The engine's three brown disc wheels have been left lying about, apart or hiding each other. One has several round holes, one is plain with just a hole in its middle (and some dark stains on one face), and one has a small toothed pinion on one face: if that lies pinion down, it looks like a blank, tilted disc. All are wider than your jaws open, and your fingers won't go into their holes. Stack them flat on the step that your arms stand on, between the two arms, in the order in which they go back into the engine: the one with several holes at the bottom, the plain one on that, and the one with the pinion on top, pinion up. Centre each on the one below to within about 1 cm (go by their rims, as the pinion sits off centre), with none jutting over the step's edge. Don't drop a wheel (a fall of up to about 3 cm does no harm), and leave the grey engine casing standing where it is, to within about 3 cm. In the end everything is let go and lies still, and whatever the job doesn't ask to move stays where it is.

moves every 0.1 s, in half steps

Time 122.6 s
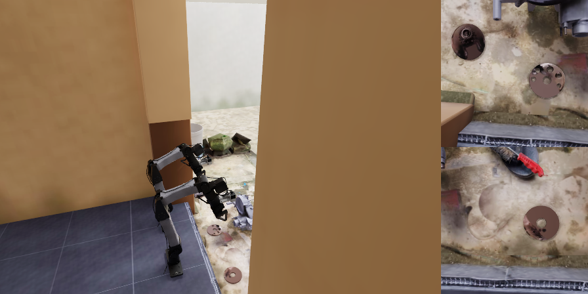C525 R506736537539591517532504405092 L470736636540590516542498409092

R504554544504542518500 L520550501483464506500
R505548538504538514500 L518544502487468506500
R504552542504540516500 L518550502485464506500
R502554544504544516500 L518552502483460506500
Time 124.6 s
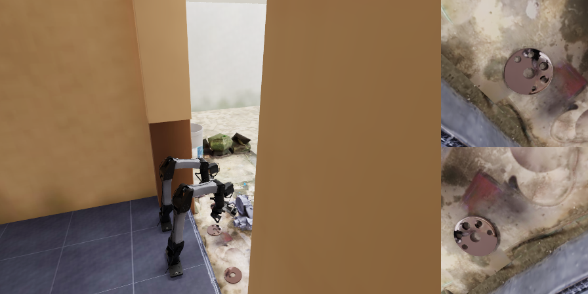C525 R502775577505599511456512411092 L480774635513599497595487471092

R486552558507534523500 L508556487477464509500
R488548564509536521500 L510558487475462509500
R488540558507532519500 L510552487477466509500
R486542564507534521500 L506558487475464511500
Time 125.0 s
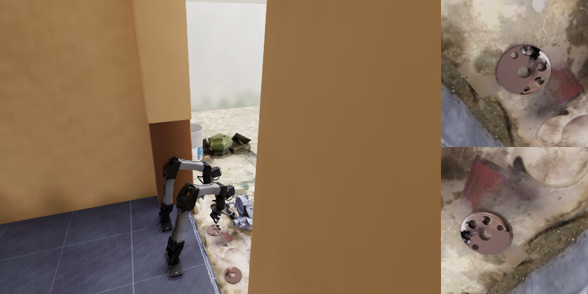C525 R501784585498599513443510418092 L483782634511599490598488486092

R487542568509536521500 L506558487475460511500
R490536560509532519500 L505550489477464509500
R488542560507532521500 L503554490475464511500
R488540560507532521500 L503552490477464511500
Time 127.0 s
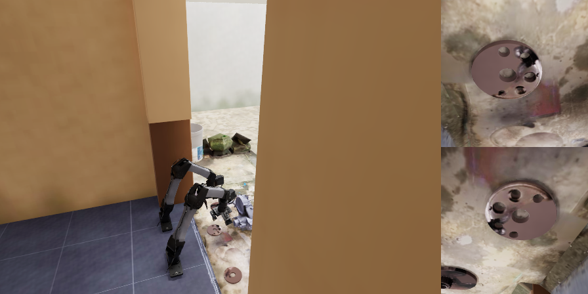C525 R500801606486595526417503445092 L488800634511596474596496526092

R486506504497502508500 L482512488489496510500
R486506500497502506500 L482510488491496509500
R487504496497500506500 L484506488493498507500
R491500495 L487502490495498507500
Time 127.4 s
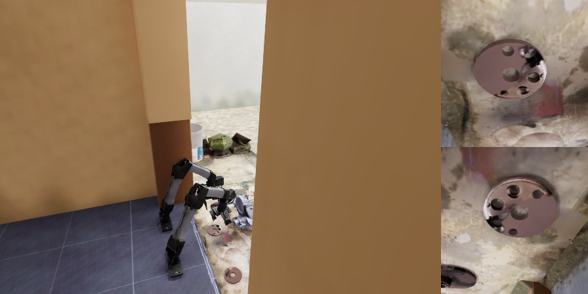C525 R499801608484595526416501445092 L488801633510595472596498528092

R493500493 L489500491497500504500
R495502495 L491498495
R497500494 L491498495
L496498497
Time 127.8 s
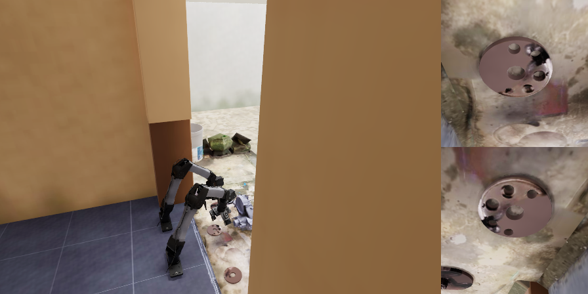C525 R498801607483595525416499445092 L486801632509595470596500528092

L498498498
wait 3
R504530497496504497500 L503528504504504501500
R503560496493506495500 L505558505508506501500
R505570495491508493500 L507568507510508503500
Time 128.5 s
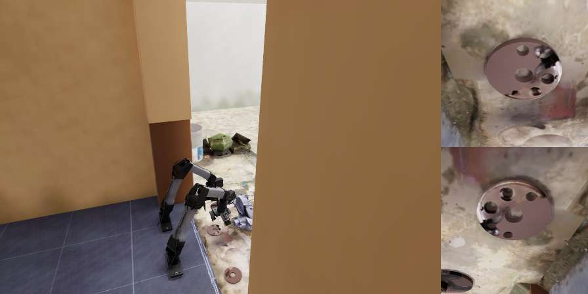C525 R498804607482595524416498446092 L484805631505595469596504528092

R505590491489510491500 L516582516516510500500
R509596493488510489500 L527586523522512495500
R513584494490510487500 L531576522521514493500
R514584496494508487500 L528580516519512491500
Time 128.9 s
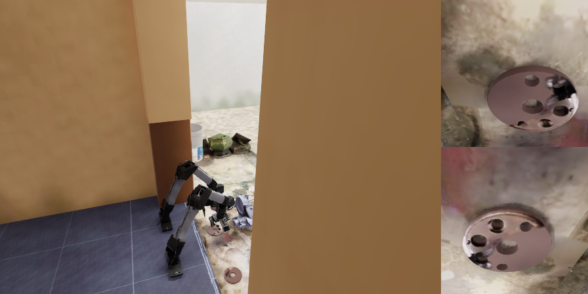C525 R497817606482596520414495449092 L484817631501596471596507527092

R512584500496506486500 L530580516517510490500
R510586503498504488500 L528584512515510490500
R508584503498504488500 L530578510513508490500
R508568501499502490500 L530564510513508490500
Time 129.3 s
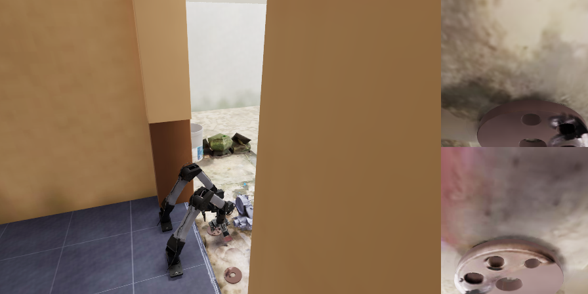C525 R497828606484597520413495450092 L484829631501596472596507525092

R508554503499502490500 L530550510515508488500
R508546503499502490500 L528542510513506488500
R508540501499502490500 L523538509513506490500
R508532499499502490500 L523532509511506492500
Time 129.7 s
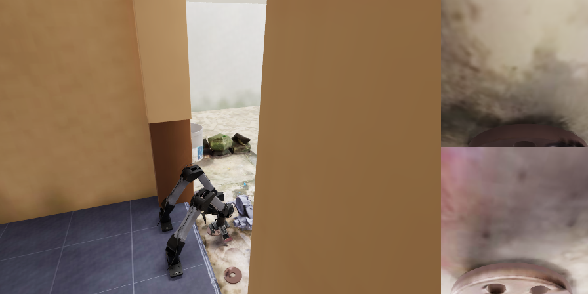C525 R497834607484597520413496451092 L485834631503596473597504525092

R508530497497502490500 L521528507511506492500
R505530495497502492500 L521528505511506494500
R501534496495502493500 L519528506511506494500
R503534496495502493500 L517530504509504495500
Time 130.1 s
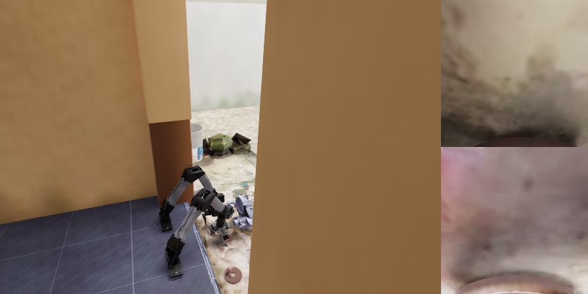C525 R497837608485597520413496451092 L485836631503596474597504524092

R504530497497502492500 L517528506509504495500
R506522497497502492500 L517524506509504495500
R508516497499502492500 L517518506509504495500
R508512497497502492500 L517514506509504495500
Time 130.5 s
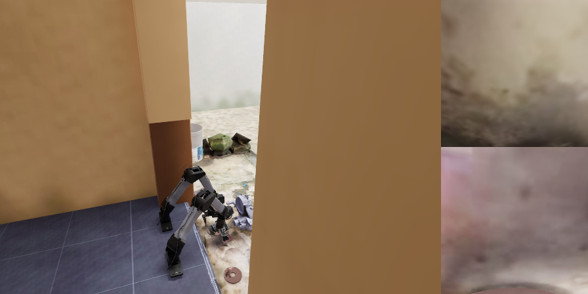C525 R496838608485597520413496451092 L486838631503596474597503524092

R507512495497502492500 L517512506509504495500
R507512495497502492500 L515512506510504497500
R507512495497502492500 L513510504508502497500
R505512493497500494500 L509506505
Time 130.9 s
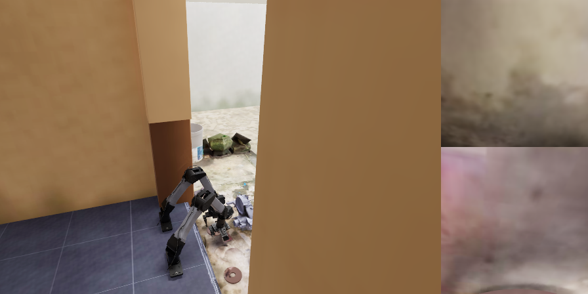C525 R497839608487597520413498451092 L487839631504597476598501522092

R501512492 L505502505
R497510492 L503502504
R497506494 L503502504
R497502496 L503502504
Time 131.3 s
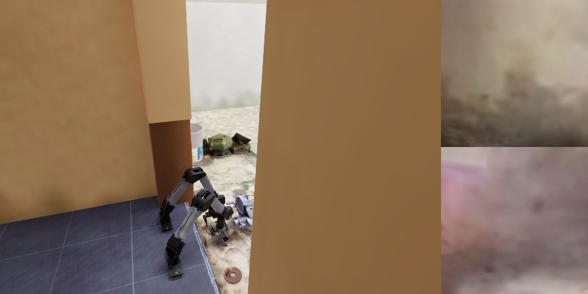C525 R497840608488597520413499451092 L487839631504597477597501522092

R497502496 L503502504
R497500496 L503498504
R497496496 L503496504
R493496505 L503496494
R488496514 L506494483
R485494522 L509494475
R482492533502498500500 L508494469498502498500
R485488538508498501500 L504492467494502499500
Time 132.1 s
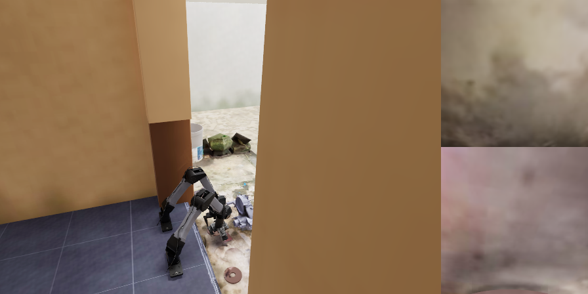C525 R495840610488598519413499451092 L489840629505598479598500522092

R495486537512498500500 L502492469490502497500
R497482541514496502500 L503490463486502498500
R497478549518496502500 L504488457483502496500
R496480547518496502500 L504488457483502496500
R492478547518496502500 L509488458483502496500
R486478546519496504500 L512488458483502496500
R488478546519496504500 L511488458483502496500
R492478547519496504500 L508488457483502496500
R497478549519496504500 L504488455483502496500
R501478550519496504500 L500488454483502496500
R499478551519496504500 L500488454483502496500
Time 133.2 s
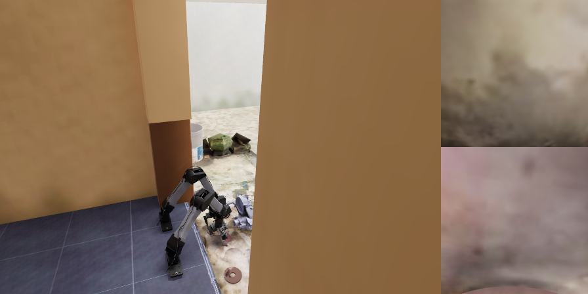C525 R495840610489598519413499451092 L489840629505598479597500522092

R497478551519496504500 L502488455483504496500
R495480549519496504500 L505490459484504498500
R494482547519496504500 L507492461484504498500
R495484549519496504494 L507494459484504498494
R494486547519496504494 L507496459484504498494
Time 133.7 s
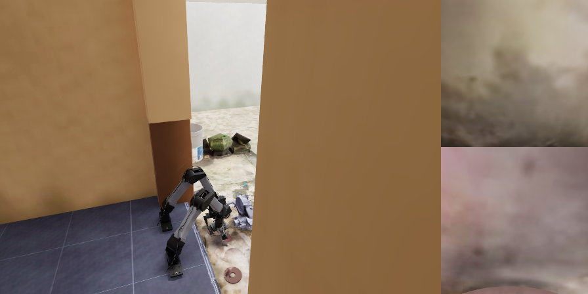C525 R495840610489598518412499452092 L489840629505598479598500522089

R494486547519494504494 L507496459484502498488
R492486547519492504504 L509496460483502496488
R490486548519492504500 L509496460481502496491
R490486548519492504500 L509496460481502496494
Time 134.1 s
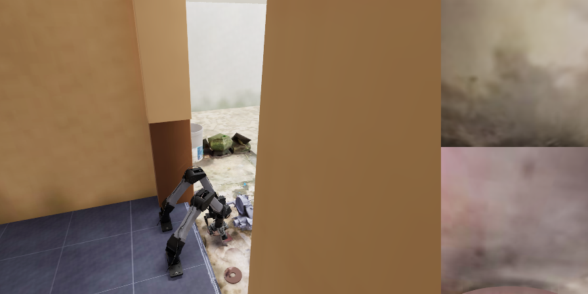C525 R495840610489598518412499453092 L488840629505598480598500522085

R490486548519492504500 L509496460481502496494
R490486548519492504500 L507496461481502496504
R490486548519492504500 L509496460481502496500
R490486548519492504500 L509496460481502496500
R492484545519492504500 L509494462484502498514
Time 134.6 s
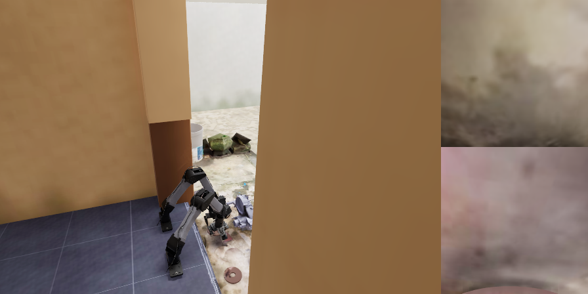C525 R495840610489598518412499453092 L489840629505598479598500522086

R493484541517492504500 L510492466486502498500
R495482537514492502514 L510490468486500498506
R495482535514494502500 L507488479488500498500
R493478541517492504500 L509486475486500498500
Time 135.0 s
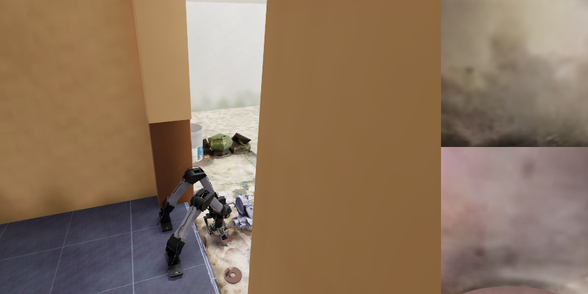C525 R495840610489598518412499453092 L489840628505598479598500521091

R492476547519492504500 L510486470484500498500
R488478546519492504500 L516486472484500498500
R484478545519492504500 L521488473484500498500
R488478546519492504500 L516488472484502498500
R490478548519492504500 L512488472485502496500
R495478549519492504500 L508488471485502496500
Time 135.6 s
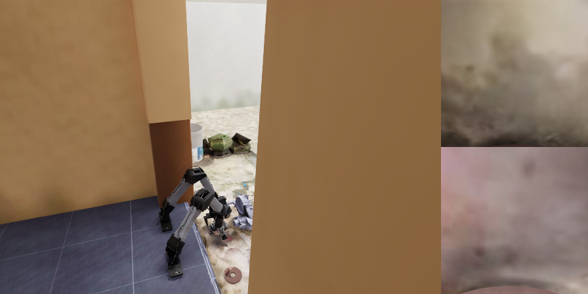C525 R496840610489598518412499453092 L489839628504598478598501522091

R499478551519492504500 L504488469485502496500
R497478549519492504500 L504488469485502496500
R495478549519492504500 L506488469485502496500
R495480549519492504500 L508490471485502496500
R492482547519492504500 L510492470485502496500
R492484547519492504494 L510496470485502496494
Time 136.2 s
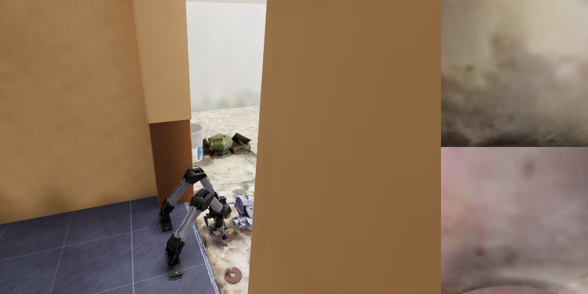C525 R496840610489598518412499453092 L489839628504598478598501522091

R492486547519492504494 L510498470485502496494
R492486547519492504494 L510498470485502496494
R492486547519492504504 L510498470485502496504
R492486547519492504500 L510498470485502496500
R492486547519492504500 L510498470485502496500
R492486547519492504500 L510498470485502496500
R492486547519492504500 L510498470485502496500
R492486547519492504500 L510498470485502496500
R492486547519492504500 L510498470485502496500
R495472549520492501500 L512484472485502494500
R497460551520492501500 L515472474487500494500
R499446551522492501500 L517462474487500494500
R499434553522492501500 L517450476487500492500
R498418559529492504500 L518436471481502491500
R495402565535490505500 L520420465472502490500
R495384571543488508500 L519406459466502488500
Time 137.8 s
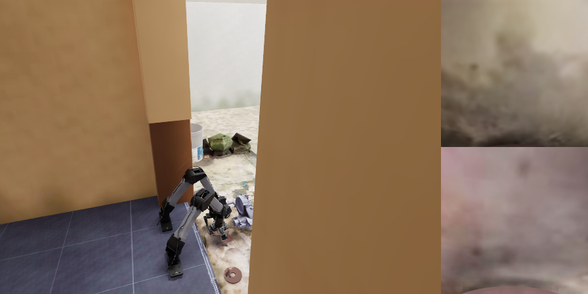C525 R495839610488598518412498452092 L488839627503597478598502522091

R494368577550488509500 L522392455460502485500
R499372579551488507500 L529396458461502481500
R503384578549490505500 L533408459463504481500
R500396577545490504500 L531422458467504482500
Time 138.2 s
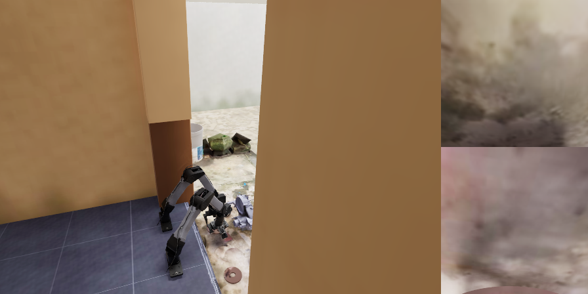C525 R495835610486597521413498452092 L488834628503597474597503523091

R498402575543490504500 L528430456470504484500
R498404575543490504500 L528432456469504482500
R498404575543490504500 L528432456469504482500
R498404575543490504500 L528432456469504482500
R498404575543490504500 L528432456469504482500
R499390571543490504500 L530418452469504482500
R499376569543490504500 L532404449469504482500
R500348563543490504500 L533376443469504482500
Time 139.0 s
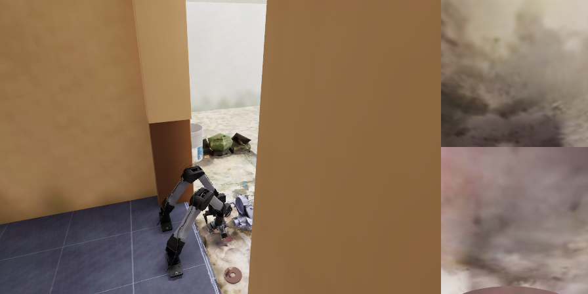C525 R494833610485597521413497451092 L487832627502596473597504523090

R500354563543492502500 L535380445469504482500
R501370564543492502500 L533396447471506482500
R498364559541492505500 L532392441471506482500
R494336547539492507500 L529364430470506484500
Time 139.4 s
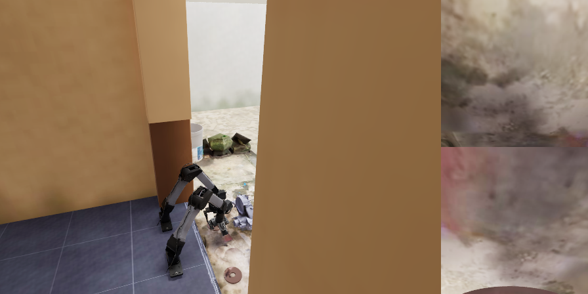C525 R495826609486596522413498451092 L488825627503596472597503523090

R495342549539492505500 L531368431470506484500
R499356555541492503500 L534380437473506481500
R497342551541490503500 L533368433471506482500
R491362552539490505500 L527388434472506484500
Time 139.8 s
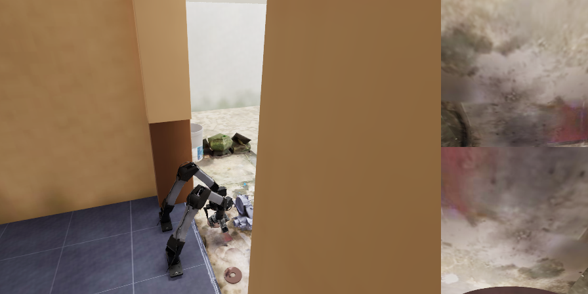C525 R496818607485596523412498453092 L489817625503596472598504522090

R487330540539490505500 L524354420471506482500
R490344548541490503500 L525368430473504479500
R489362554541490503500 L525386434473504479500
R486346544541490503500 L522370424471506480500
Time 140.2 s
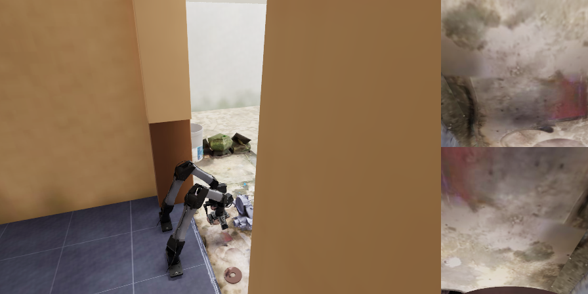C525 R495809605485596523412498452092 L489808622503596472598504522090

R486362546541490503500 L522386426471506482500
R467344523543492502500 L503368403471506480500
R468360531543490502500 L504382413473506477500
R449356509543492502500 L483378391471506480500
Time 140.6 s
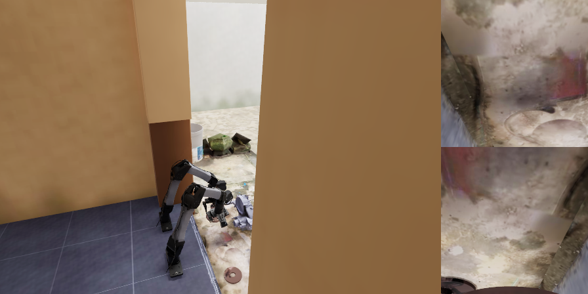C525 R494800601487596524412500453092 L488799618504596472598502521090

R433380497541492507500 L466402383469506482500
R417398485540492509500 L450420371468508484500
R416408487540492509500 L449430376468508484500
R421420495541492507500 L454440383467508482500
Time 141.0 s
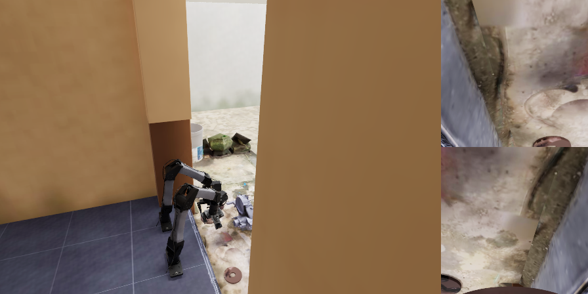C525 R485795589486596523411498454092 L478794607503596471598503521090

R421428497543492506500 L455448389469508480500
R423434500545494504500 L457454393471508478500
R428438504547494502500 L462456396472508475500
R432440507547494502500 L466458400474508475500
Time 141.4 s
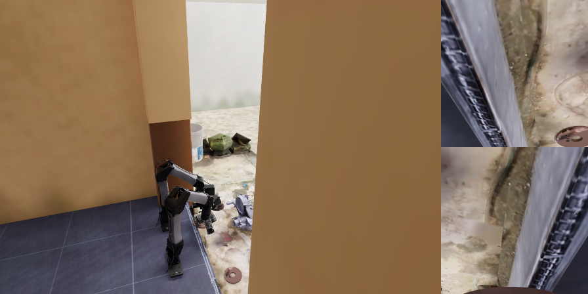C525 R473794578485596523411497454092 L467793595502595469598504519090

R435442509547494502500 L470460401472506473500
R435444509545494502500 L470460401472506473500
R432448507545496502500 L470462399472508473504
R435448509545496502500 L472462399472508475500
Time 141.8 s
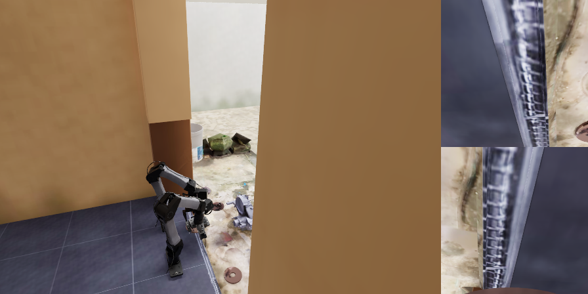C525 R463795568485596524411498455092 L456794585503595468598503519090

R441458514545496502500 L481468402470510476500
R451464523545496502500 L490474411470508476500
R462468533545494502500 L501478419470508474500
R471466542545494502500 L510474428470508474500
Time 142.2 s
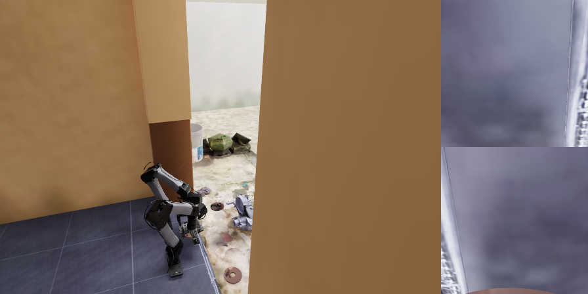C525 R454797560485596524410497456092 L448797578503594467598503517090

R483468557546494500500 L524476440470506474500
R493470566546494500500 L533478449472508473500
R499470571546494500500 L540478454472508473500
R502468572546494500500 L542476454472508473500
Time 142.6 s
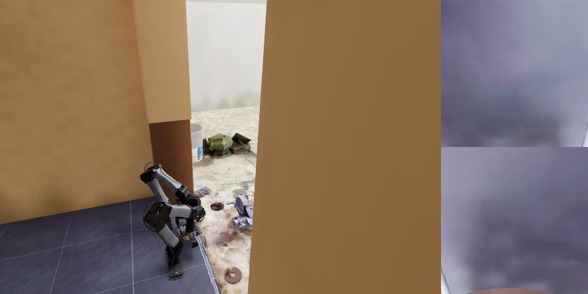C525 R453800558485596525410498456092 L447800576503594467599503517090

R502468572544494500500 L542476454472508473500
R502470572544494500500 L542478454472508473500
R502472572544494500500 L544478454472508475500
R504466572545494502500 L544474454472508475500
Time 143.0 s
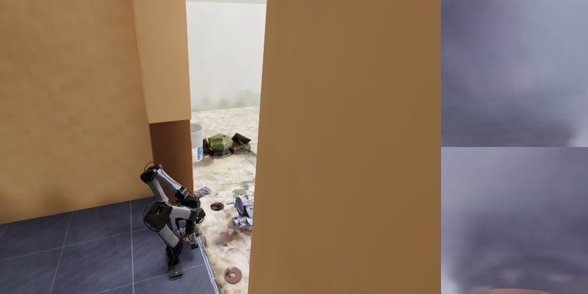C525 R452803558486596526410498457092 L446802576504594466599502517089

R504460574545494502500 L544468454472508475500
R504456574544494500500 L544464456472508475500
R504454574544494500500 L544462456472508475500
R504454574544494500500 L544462456472508475500
R504454574544494500500 L544462456472508475500
R504454574544494500500 L544462456472508475500
R504454574544494500500 L544460456472508475500
R504454574544494500500 L544460456472508475500
R504460572542494500500 L543466458475506477500
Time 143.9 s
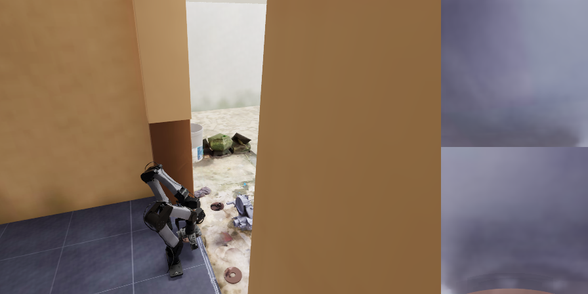C525 R452804558486596526410498457092 L446803576504594467599502517089

R502464572540494501500 L541472458475506477500
R501468570541494503500 L539476460475506477500
R501470568539492503500 L537478463475506479500
R503472566538494501500 L537480463477506479500
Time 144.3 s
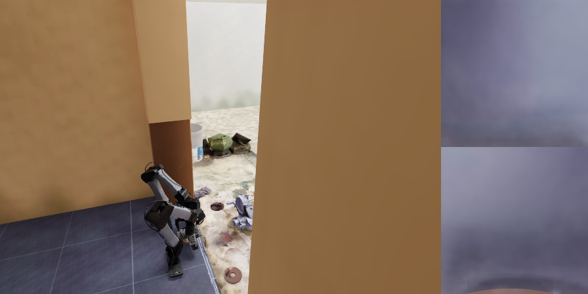C525 R452805558485596525410498456092 L446805576504594467598502517089

R501472566538494501500 L538480465477506479500
R501468566538494501500 L538476465477506479500
R503464566538494501500 L538472465477506479500
R503464566538494501500 L538472465477506479500
R503464566538494501500 L538472465477506479500
R503464566538494501500 L538472465477506479500
R503464564538494501500 L538472465477506479500
R503464566538494501500 L538472465477506479500
R503464566538494501500 L538472465477506479500
R502470556534496501500 L532476469481506482500
R502474548531498502500 L529478472484506484500
R501478540526498500500 L523482477488506487508
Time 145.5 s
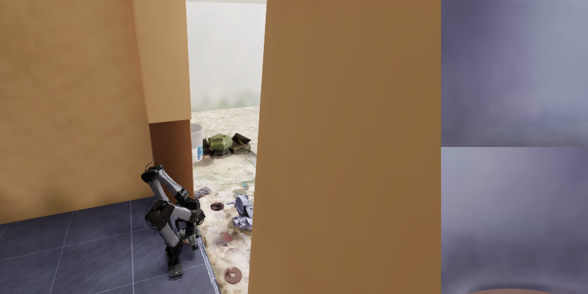C525 R452806558485596525410498456092 L446805576504594467598502517089

R500482532522500501500 L520486481490506489500
R501486522518502502514 L514488486493504491514
R502490514514502502500 L511490490495504495500
R506484499510502501500 L505482505497502496500
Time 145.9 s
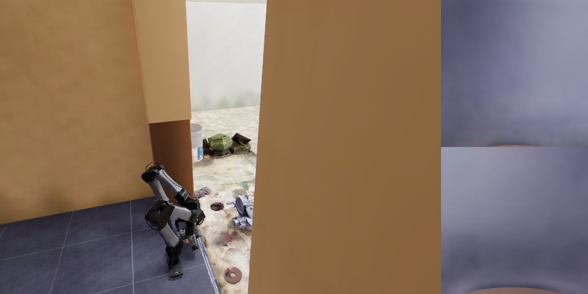C525 R452806559485596526410498456092 L446806576504594467599502516091

R508476485506498501500 L499476520500498498500
R516438484506498501500 L507440523
R522402483508498499500 L511404523
R537404475506500499500 L541404503499508494500
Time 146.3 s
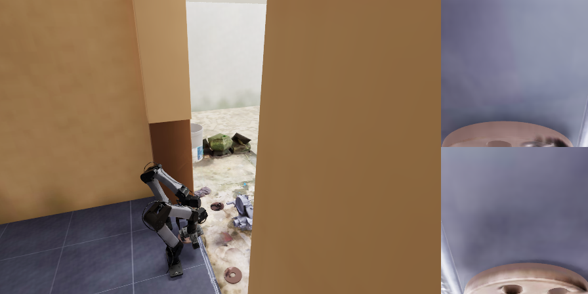C525 R457798558488595529409501458092 L449799578506594468598500518091

R544428456504504503500 L555428487499512496500
R534462441497504508500 L546460484501514504500
R531482443497500508500 L551482477501514504500
R536492451501498506500 L560488468500516498500
